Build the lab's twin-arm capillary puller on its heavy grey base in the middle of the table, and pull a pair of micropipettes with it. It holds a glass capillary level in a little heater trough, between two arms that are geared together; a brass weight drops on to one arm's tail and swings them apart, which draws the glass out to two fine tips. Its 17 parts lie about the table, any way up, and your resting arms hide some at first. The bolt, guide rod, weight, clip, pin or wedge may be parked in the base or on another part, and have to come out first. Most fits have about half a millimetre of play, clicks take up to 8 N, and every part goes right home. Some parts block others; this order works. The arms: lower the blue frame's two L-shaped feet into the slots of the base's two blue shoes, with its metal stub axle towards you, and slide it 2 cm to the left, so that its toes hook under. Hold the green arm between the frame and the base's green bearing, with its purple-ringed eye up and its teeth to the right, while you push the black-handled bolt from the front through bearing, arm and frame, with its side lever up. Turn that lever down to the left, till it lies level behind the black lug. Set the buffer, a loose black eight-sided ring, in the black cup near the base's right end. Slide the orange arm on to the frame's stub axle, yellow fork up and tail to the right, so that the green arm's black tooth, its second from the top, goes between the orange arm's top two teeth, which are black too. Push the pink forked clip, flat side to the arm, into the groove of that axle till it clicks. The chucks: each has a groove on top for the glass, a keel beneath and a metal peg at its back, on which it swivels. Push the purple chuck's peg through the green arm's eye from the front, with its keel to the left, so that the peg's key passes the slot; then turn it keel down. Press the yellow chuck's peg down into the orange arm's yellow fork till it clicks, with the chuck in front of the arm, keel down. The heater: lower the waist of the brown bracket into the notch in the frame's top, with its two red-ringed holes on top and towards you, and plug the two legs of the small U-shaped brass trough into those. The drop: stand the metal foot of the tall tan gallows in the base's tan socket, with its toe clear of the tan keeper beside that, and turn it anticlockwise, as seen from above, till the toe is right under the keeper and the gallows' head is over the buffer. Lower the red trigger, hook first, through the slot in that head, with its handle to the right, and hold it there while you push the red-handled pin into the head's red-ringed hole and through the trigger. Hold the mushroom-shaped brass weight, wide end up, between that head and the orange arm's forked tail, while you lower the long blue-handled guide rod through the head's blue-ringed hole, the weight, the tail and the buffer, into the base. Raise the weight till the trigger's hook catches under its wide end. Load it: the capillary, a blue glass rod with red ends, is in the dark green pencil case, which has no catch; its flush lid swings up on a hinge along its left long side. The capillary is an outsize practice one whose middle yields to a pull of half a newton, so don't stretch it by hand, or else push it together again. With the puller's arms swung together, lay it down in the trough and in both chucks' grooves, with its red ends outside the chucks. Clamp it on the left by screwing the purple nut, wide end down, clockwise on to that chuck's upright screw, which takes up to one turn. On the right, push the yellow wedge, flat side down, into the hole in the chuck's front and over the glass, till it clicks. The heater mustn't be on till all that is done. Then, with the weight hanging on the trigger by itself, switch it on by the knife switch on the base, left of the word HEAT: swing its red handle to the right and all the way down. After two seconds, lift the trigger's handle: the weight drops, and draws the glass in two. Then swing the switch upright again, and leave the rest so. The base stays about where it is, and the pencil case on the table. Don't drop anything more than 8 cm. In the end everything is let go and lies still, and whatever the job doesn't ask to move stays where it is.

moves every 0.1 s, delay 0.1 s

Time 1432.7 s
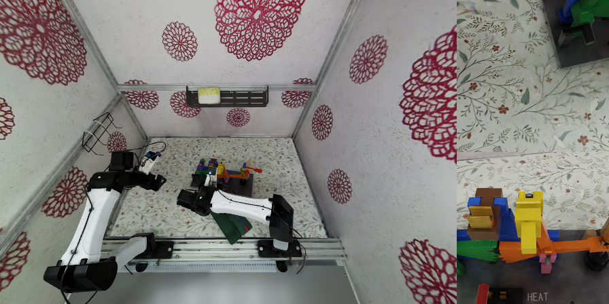C550 R482665342515549586599499483042 L415661343523581554591500460086

hold
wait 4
R502506512502500500494
R504513523504500498494
R507520530505500497500
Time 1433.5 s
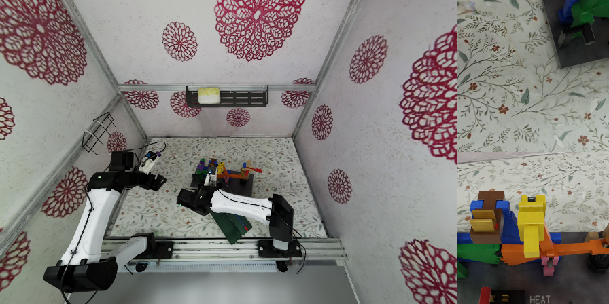C550 R483666345516547587598500482037 L415661343523581554591500460086

R506520529504499497500
R500511519504497499500
R498506516503497501500
R498504514502497502500
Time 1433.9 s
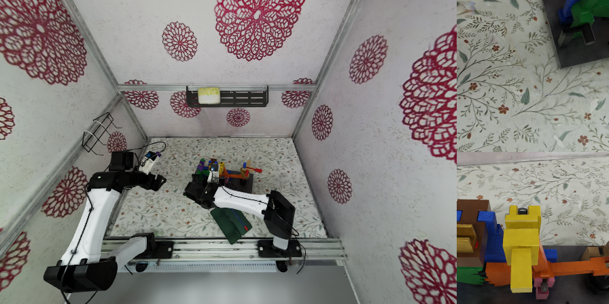C550 R485672353518544588598496482037 L415661343523581554591500460086

R501504513
R502505511
R500505508
R500505506
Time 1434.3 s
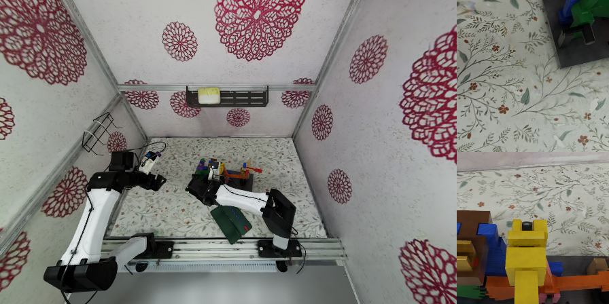C550 R485673358518542589598496482037 L415661343523581554591500460086

R500505505
R500507505
R500508505498498502500
R500509504498498502500
